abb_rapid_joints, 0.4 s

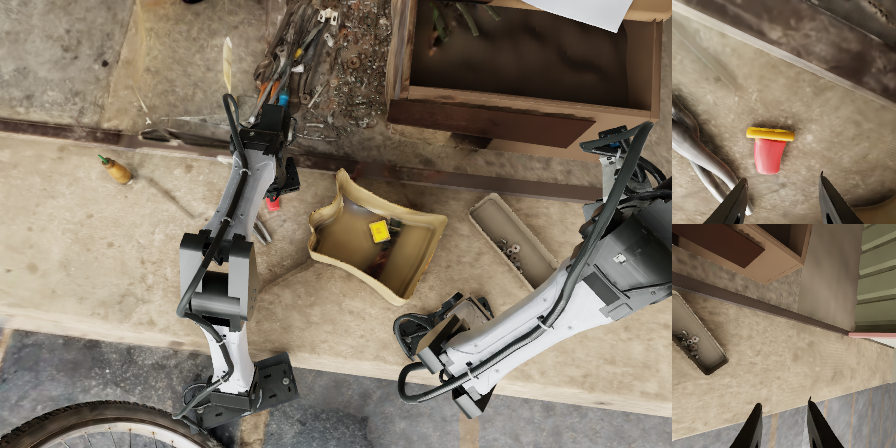R joints -69 65 108 -88 1 -62, 72 -424 397, 24 -67 -70, -22 -74 63, 30. L joints -26 122 98 -62 -2 -24, 386 38 58, 9 0 -100, -4 -100 -1, 48. Camera 16 20 972, 27 -9 -96, -31 -95 0
T_ROB_R: MoveAbsJ [-69.2,65.2,108.2,-88.3,1.4,-62.2], vmax, fine, tool0;
T_ROB_R: g_MoveTo 29.6;
T_ROB_L: MoveAbsJ [-26.1,122.0,98.0,-61.7,-1.9,-23.8], vmax, fine, tool0;
T_ROB_L: g_MoveTo 48.2;

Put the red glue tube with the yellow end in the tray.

T_ROB_L: MoveAbsJ [-25.0,121.6,94.3,-59.4,-1.9,-21.6], vmax, fine, tool0;
T_ROB_L: g_MoveTo 49.0;
